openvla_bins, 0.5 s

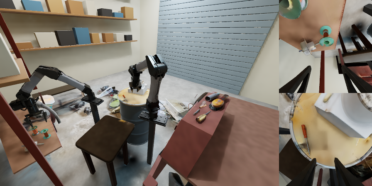R -45 -17 1050, -11 69 72, 96 -12 26, 48. L -763 229 868, 33 94 9, 77 -33 55, 80. Camera 592, 0 -87 -49

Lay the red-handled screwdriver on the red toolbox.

85 132 144 127 111 118 137 128 128 128 128 128 128 224
